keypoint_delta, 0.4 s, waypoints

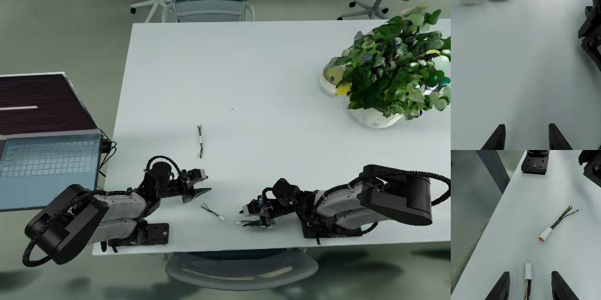R 68 816 164, -86 47 -19, -21 1 98, 41. L -66 796 282, 88 40 27, 28 3 -96, 42. Camera 858, 0 89 46, 100 0 0

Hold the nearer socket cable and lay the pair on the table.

R500500500501500496499500504 L511499487484497409538492403
